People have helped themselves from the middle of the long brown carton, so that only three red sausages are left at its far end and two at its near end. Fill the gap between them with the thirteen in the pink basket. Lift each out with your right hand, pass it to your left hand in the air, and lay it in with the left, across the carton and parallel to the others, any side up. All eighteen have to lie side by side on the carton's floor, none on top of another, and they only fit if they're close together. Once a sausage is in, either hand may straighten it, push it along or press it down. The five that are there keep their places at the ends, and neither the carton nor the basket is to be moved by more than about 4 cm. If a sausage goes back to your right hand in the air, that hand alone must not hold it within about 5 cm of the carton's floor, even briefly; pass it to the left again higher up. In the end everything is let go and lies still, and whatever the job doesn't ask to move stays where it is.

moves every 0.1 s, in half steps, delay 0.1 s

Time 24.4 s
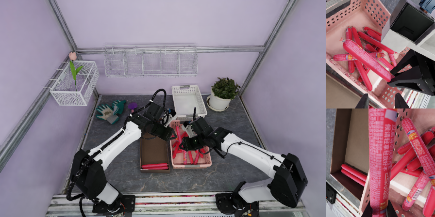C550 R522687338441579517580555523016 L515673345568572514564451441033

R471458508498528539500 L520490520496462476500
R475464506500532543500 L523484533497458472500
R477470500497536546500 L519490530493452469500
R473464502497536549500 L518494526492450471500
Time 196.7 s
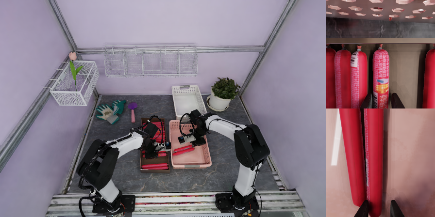C550 R545714354482598493474502596028 L492714338534594501507498400025

R488498521 L498474499
R488496529502500501500 L498466499
R487490533505500504500 L497462498
R492490524 L501460498500498497500
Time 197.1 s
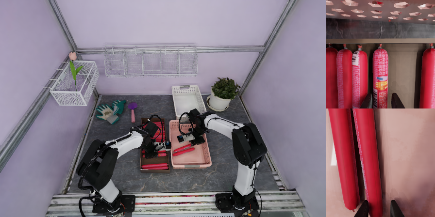C550 R544714356481598493474502596028 L492710338534594500507498400025

R495492519 L504460501495494496500
R501482511505500504500 L510462500492492494500
R504470508506502505500 L513462500488488493500
R506472495505500504500 L515466497483486492500
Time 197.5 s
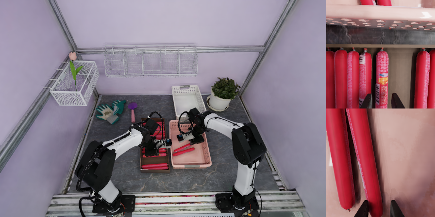C550 R543714357481598493474501596028 L494706339536593499509496400025

R509476479503500502500 L515468497482484491500
R509478482 L514474495479482491500
R507480491 L512478494478482493500
R499488502503498502500 L514478495478484493500
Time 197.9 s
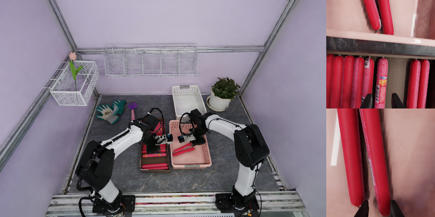C550 R545713354481598493474502596028 L497700340541591495516488402025

R498496503500498500500 L514476498478484493500
R495504504 L514476498478484493507
R492512504496498499500 L514476498478484493507
R492518504494498498500 L514476495478484493505
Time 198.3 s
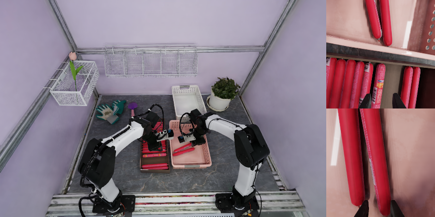C550 R545714354482598492474503596028 L499696341545589491522479405031

R491524505494498498500 L515476497478484493500
R491512505 L514476498479482491500
R491504508 L514476498479482491500
R492504507 L514476498476484492500
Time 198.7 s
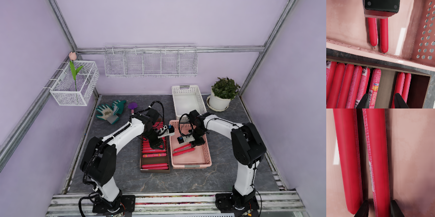C550 R545716354483598490473505596028 L501692342549587488528472408032

R492504507 L516476499476484492500
R492504507500498500482 L517476501479484491500
R492504507500498500482 L514476498479484491500
R493504502497498500490 L516474499479484491500
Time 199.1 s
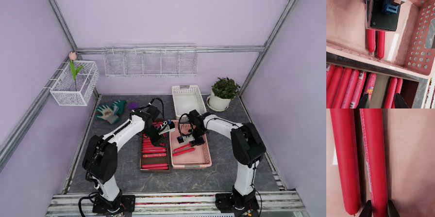C550 R544716355483598491473504596016 L504688343553583485533463413032

R497504500497498500494 L516474502477484490500
R497492500503498502495 L517476501476484492500
R497480500506498505495 L516476499476484492500
R496450502515496509504 L516476499478486493500
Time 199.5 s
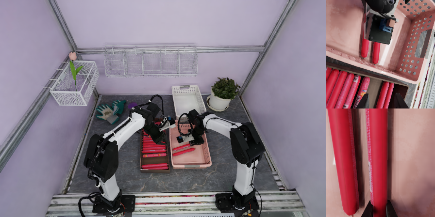C550 R544716355483598490473505596016 L506684344559579482538453420032

R495422504523492513500 L513478500481486492500
R495404504528490517500 L513482500482488494500
R498386503531486519500 L511484499484488495500
R501386496529484518500 L512484501484488495500
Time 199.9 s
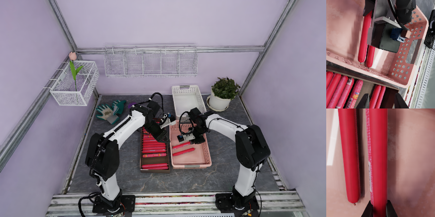C550 R543704356477597501470491595016 L508681345562576480541447425032

R504392488526482518500 L512484501485488493500
R495398484528478519500 L513480503483488492500
R485402481534476521500 L515478504481486492500
R468420485537474524500 L518472506479486491500
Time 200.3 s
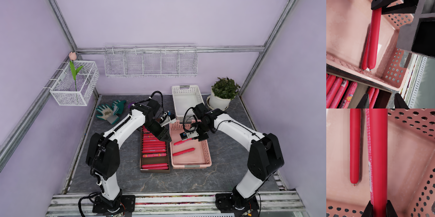C550 R543693355471595511463479591016 L510678345565573479543442430032

R452434493540472526500 L519470508479484491500
R445444505542472530500 L525474504479484491500
R446444514545472530500 L530480503479484491500
R452444513548472533500 L533490503479484491500
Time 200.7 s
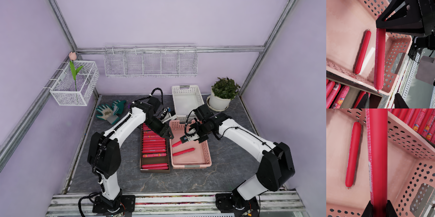C550 R536688353460589521454461580016 L513674347570568479546434440032

R456438511550472534500 L537500508480486490500
R458438508551470535500 L532508505481486488500
R460434509550472534500 L526514495483488489500
R466438511543478529500 L519516492486490492500
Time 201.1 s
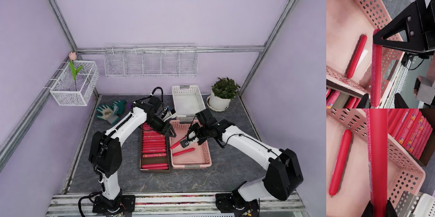C550 R533686353449581529450445567016 L516674348574564478548428449032

R475448506534484524500 L513512490491494493500
R485458503527488521500 L513500493498496493500
R492466497524490518500 L512498491501498493500
R494468495522490517500 L509496489501498493500
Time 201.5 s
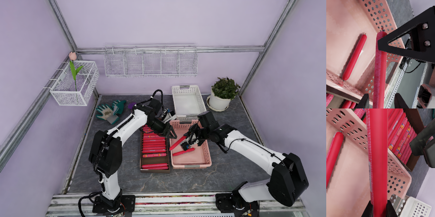C550 R531686353443576533450437559016 L516677347575563478549425455032

R495468496522492517500 L507494488501500493500
R494464501521492516500 L506488489502500494500
R494460505517494514500 L507484491505500494500
R494458508516496512500 L506484492505502494500
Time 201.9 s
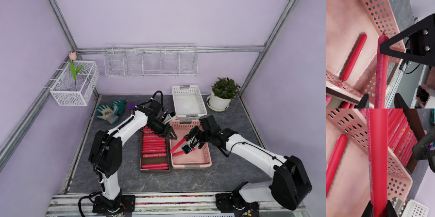C550 R531687351441573533450434556016 L517679347575562478549424457032

R495458506516498512500 L505484491505502494500
R495458506516498512500 L505486491504502495500
R497460508514498511500 L505488491
R496466505513498510500 L505492494
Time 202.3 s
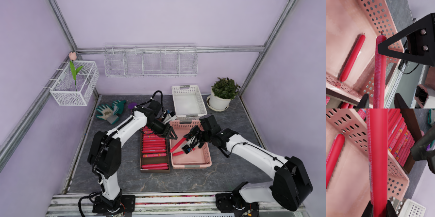C550 R531684352439571536451431553016 L517677346576561478547424455032

R498480503507498508500 L502498497
R499494502
hold
R502504501
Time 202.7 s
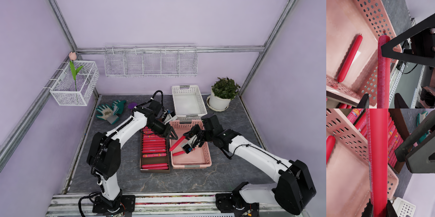C550 R529681352436567537453427550016 L517676346577560478547424455032

R503504502
R503504502
R503504500
R501502498
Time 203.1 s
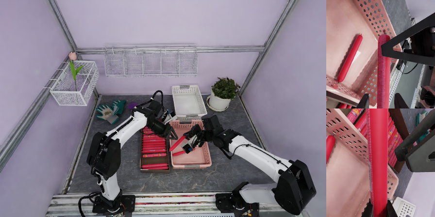C550 R530682352436567537453427550016 L517676346577560478547424455032

R500502500
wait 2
L511510493499504502500
L522520484498508503500
L533528477495512504500
L538538477494514505500
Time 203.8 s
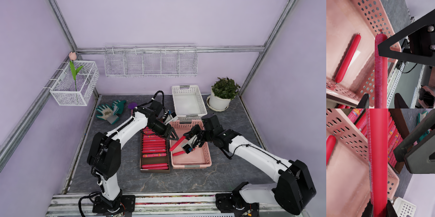C550 R530682352436567537453428550016 L520677343576560475545424453032

L526538490494510505500
L514528501495504504500
L507514508
L504508508
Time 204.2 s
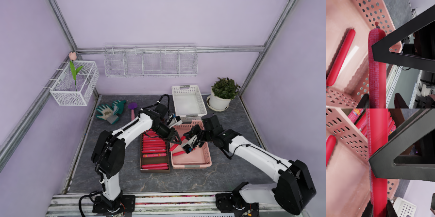C550 R530682352436567537453428550016 L522680341574561471545423454032

L505508506
L505510506
L505510506500502500478
L504508505500502500478
L502502504502502501488
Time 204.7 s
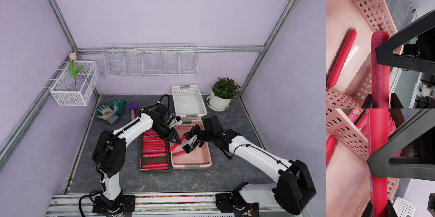C550 R530682352436568537453428551016 L523682342574561470545423454016

L502498501503500500495
R499498502500500500514 L500500500502500501495
R500500500500500500513 L498500499502500501495
R505494496497502498509 L489508501506504502505
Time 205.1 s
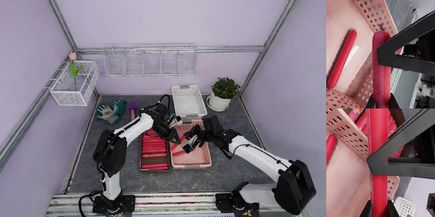C550 R530682352436568537453428551028 L523682342574561470544423454016

R512488494491504495500 L480514502510508503500
R528490481482508491500 L458522495518514509500
R541494466474512488500 L438530485526520515500
R549510460468514485500 L417534470528522519500
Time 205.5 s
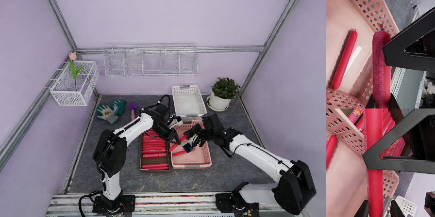C550 R531680351438571534452431555028 L521683342571564471542428445016

R549516460467514484500 L403530455530522521500
R540512468471514488500 L414514454526520515500
R528502487471514488500 L418512459530524513500
R520498503468516485500 L418522462533526516500
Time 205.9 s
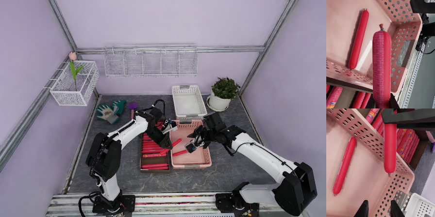C550 R536681347444578527452442566028 L510687337564572473540439431016

R521500506465516483500 L417534463532526520500
R528514497459518481500 L420536466534528521500
R536524483456518478500 L430532473537528521500
R539522480456518478500 L436530478537530521500
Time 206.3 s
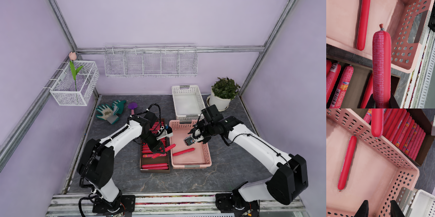C550 R537680350450584519454455576028 L500692332555580477534454418016

R537520478457518477500 L445526483540530521500
R537520478457516477500 L451522487540528521500
R533518477466512481500 L462516490529520515500
R533518477466514481500 L468512493529520515500
